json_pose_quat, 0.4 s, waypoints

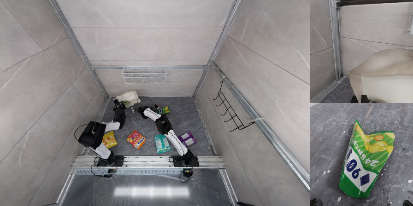R 453 -79 54, 52 -68 -51, -79 -62 2, 87. L 450 298 243, 89 44 8, 44 -90 2, 3. Camera -118 -56 906, 64 0 -77, 0 -100 0
{"right": {"position": [0.453, -0.079, 0.054], "rotation": [0.221, 0.784, -0.377, 0.440], "gripper": 0.087}, "left": {"position": [0.450, 0.298, 0.243], "rotation": [0.159, -0.658, -0.160, -0.719], "gripper": 0.003}}

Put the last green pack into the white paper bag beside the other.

{"right": {"position": [0.487, -0.130, 0.018], "rotation": [0.225, 0.780, -0.400, 0.425], "gripper": 0.088}, "left": {"gripper": 0.000}}
